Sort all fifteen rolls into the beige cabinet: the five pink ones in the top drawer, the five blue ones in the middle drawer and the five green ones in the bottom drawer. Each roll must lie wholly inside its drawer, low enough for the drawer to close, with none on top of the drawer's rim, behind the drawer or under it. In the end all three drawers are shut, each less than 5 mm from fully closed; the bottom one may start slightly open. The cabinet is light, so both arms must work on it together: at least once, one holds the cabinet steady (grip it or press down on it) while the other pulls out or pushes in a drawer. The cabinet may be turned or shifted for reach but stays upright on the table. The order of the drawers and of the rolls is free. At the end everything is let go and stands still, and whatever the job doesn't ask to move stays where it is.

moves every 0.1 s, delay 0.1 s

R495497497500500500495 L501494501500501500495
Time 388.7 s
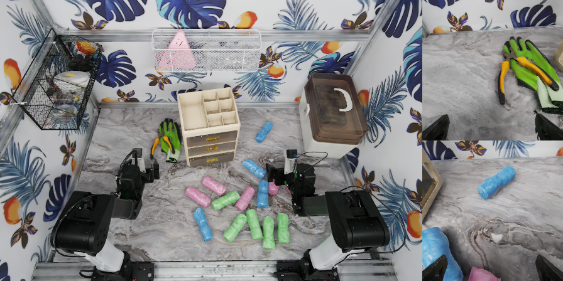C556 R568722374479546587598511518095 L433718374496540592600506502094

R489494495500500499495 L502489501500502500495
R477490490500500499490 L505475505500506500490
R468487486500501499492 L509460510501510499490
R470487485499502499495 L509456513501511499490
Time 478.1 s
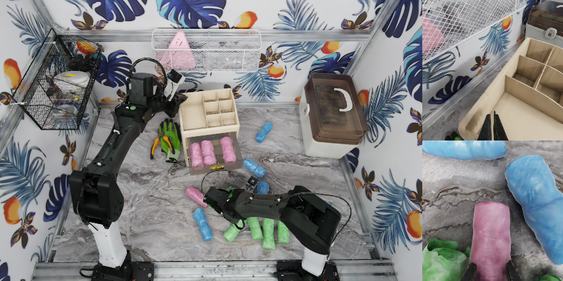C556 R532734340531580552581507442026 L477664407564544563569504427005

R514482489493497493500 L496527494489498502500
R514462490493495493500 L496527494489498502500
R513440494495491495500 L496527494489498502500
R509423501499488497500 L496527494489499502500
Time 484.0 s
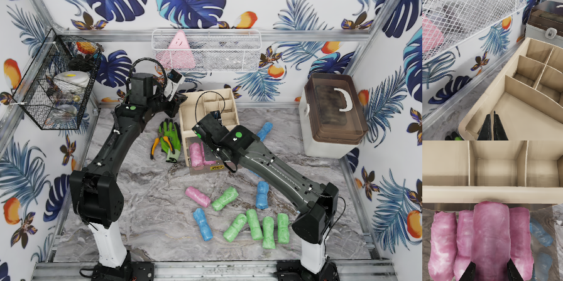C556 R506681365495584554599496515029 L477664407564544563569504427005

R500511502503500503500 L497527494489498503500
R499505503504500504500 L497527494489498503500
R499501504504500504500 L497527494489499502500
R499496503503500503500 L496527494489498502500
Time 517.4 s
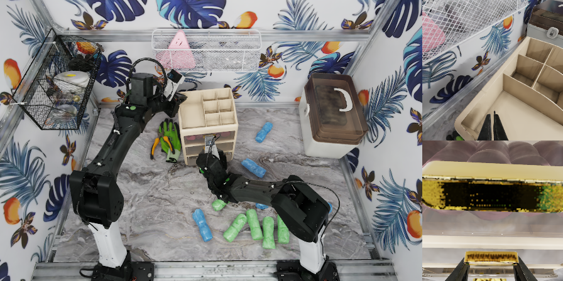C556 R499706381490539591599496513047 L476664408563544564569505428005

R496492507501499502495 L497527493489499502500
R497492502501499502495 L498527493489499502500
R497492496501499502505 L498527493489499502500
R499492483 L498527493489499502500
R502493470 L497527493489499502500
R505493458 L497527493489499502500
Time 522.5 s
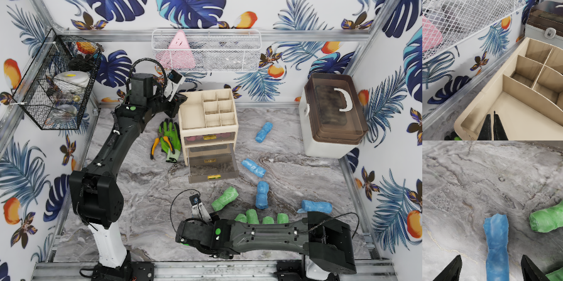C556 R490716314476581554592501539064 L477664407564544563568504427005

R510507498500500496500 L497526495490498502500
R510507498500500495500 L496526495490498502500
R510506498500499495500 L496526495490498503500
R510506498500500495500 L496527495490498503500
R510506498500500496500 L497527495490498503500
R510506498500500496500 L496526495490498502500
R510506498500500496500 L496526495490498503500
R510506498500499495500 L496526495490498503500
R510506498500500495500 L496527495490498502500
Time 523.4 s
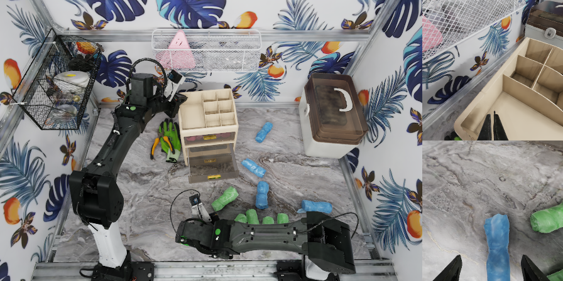C556 R490716314477581554592501539064 L477664407564544563568504427005

R509505498500500496500 L496527495490498503500
R509504498500499496500 L496527495490498503500
R509504498500499496500 L496527495490498503500
R509504498500499496500 L496526495490498502500
R508503498500499496500 L496527495490498502500
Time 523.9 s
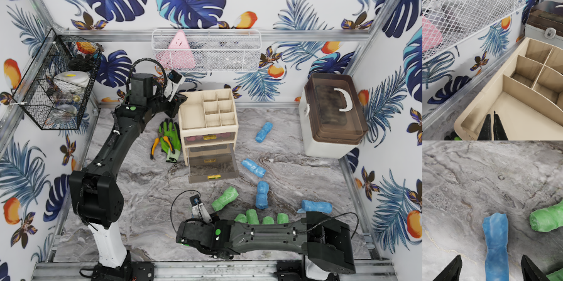C556 R491717314477581554592500539064 L477664407564544563568504427005

R508503498500500496500 L496526495490498503500
R507502499500500497500 L496526495490498503500
R506502499500500497500 L496526495490498503500
R506502499 L496527495490498503500
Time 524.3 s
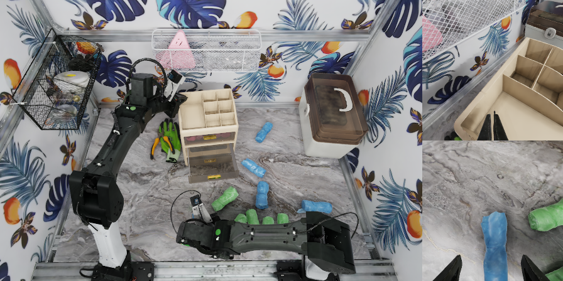C556 R491717314478582553592499539064 L477664407564544563568504427005

R506502499 L496526495490498502500
R506502499 L496527495490498503500
R506502499 L496526495490498503500
R506502499 L496527495490498503500
R505501499 L496526495490498503500
R504501499 L496526495490498503500
R502500499 L496527495490498503500
L496526495490498503500
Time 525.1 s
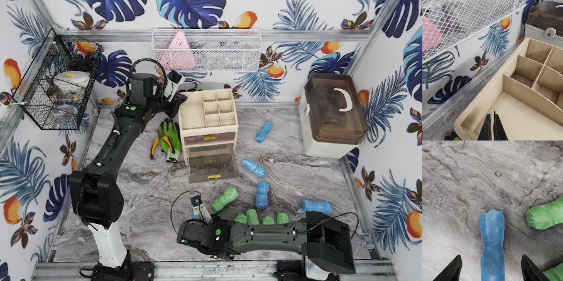C556 R492717314479582553592498539064 L477664407564544563568504427005

L496527495490498503500
L496526495490498503500
L496527496490498502500
R501505500 L496527495490498503500
R502511500 L496526495490498503500
R502523500501499500500 L496526495490498503500
R499531501 L496527495490498503500
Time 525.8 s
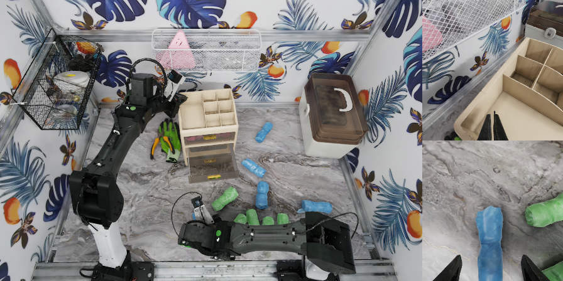C556 R494721313480583553592496540064 L477664407564544563568504427005

R495532503 L496527495490498503500
R492528504501499503500 L496526495490498502500
R489520505501499504500 L495527496490498503500
R489516506501499504500 L496526495490498503500
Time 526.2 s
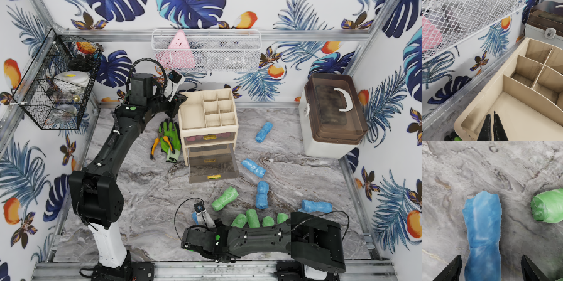C556 R495731313482583553592495540064 L477664407564544563568504427005

R490512505501499504500 L497527495490498503500
R493511504501499503500 L496527495490498503500
R495506504 L496527496490498503500
R495503504 L495527496490498503500
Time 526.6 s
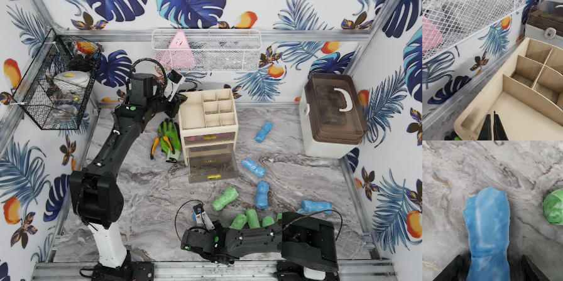C556 R493734313480582553592497540064 L477664407564544563568504427005

R497503503500499501495 L496526495490498503500
R498503503500499500495 L496526495490498503500
R498503503500499500490 L496527495490498502500
R498503503500499500490 L496527495490498502500
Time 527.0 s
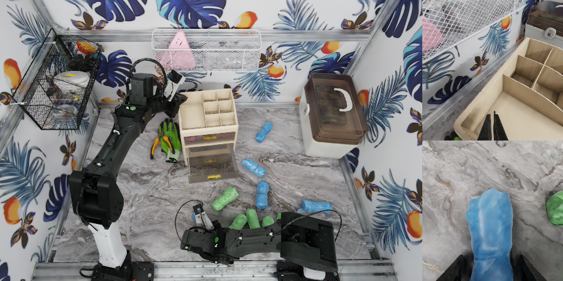C556 R493735313479582553592498540058 L477664407564544563568504427005

R499502503500499500490 L496527495490498503500
R499502503500499500490 L497526495489498503500
R499502503500499500490 L496526495489498503500
R499502503500499500490 L496526495490498503500
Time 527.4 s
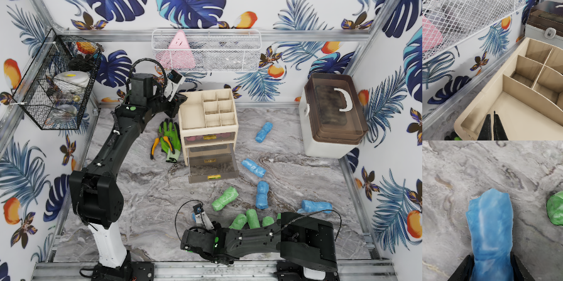C556 R493735313479582553592498540040 L477664407564544563568504427005

R499502503500499500490 L496527495490498502500
R499502503500499500490 L497527495490498502500
R499502501500499499490 L496527495490498502500
R499502500500499499490 L497526495489499502500
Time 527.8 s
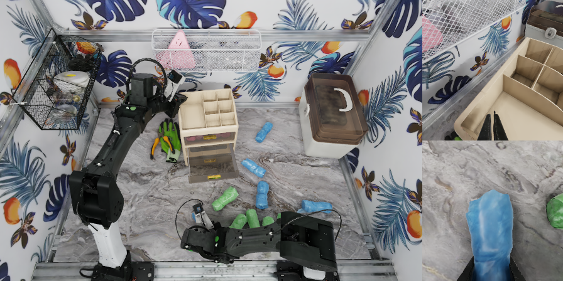C556 R493735314478582554592498540030 L477664407564544563568504427005

R500502500500499499490 L496527495489498502500
R500502500500500499490 L497526495489499502500
R500502500499500499490 L497527495489499502500
R500502500499500499495 L497526495489499502500
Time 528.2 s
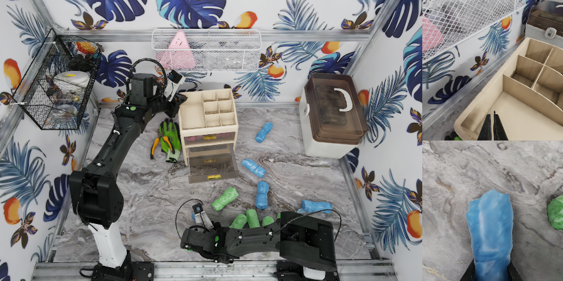C556 R493735314478582554591498541027 L477664407564544563568504427005

R500502500499500499495 L497526495490498502500
R500496499499500499495 L497526495490498502500
R500491499499500499505 L497527495489499502500
R500474503500501501500 L496526495489498502500
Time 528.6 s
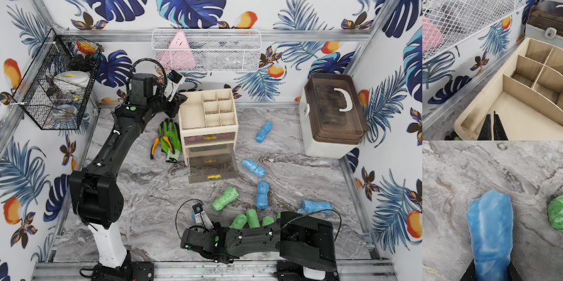C556 R493735314478582554591498541027 L477664407564544563568504427005

R498458507500502502500 L497526495490499502500
R496438515502504505500 L497526495489499502500
R492422521503505508500 L497526495489499502500
R492417525504505509500 L497526495490499502500
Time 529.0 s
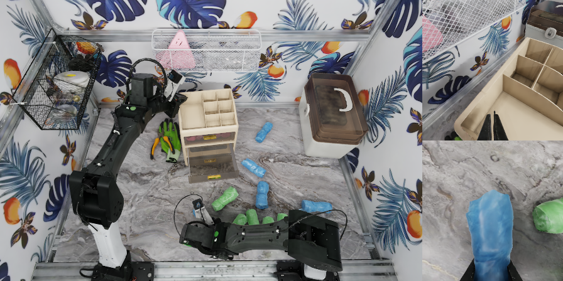C556 R492724317480582554593498538027 L477664407564544563568504427005

R497419527505505507500 L497526495490498502500
R501425530504505505500 L497527495489498502500
R502428533503506505500 L497526495489499502500
R502436543501508506500 L497527495489499502500
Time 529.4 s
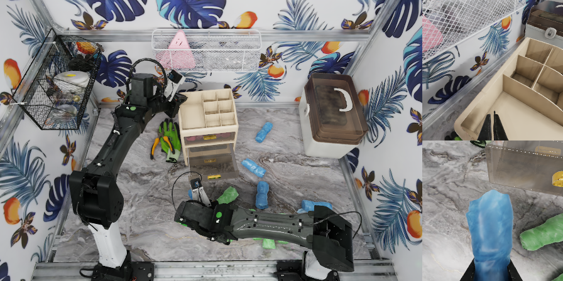C556 R489703328478579558595504531027 L477664407564544563568504427005

R500444549499508507500 L497526495489499502500
R499463548497508506500 L497526495489498502500
R496482543496506504500 L497526495490498502500
R494493537495504503500 L497526495490499502500
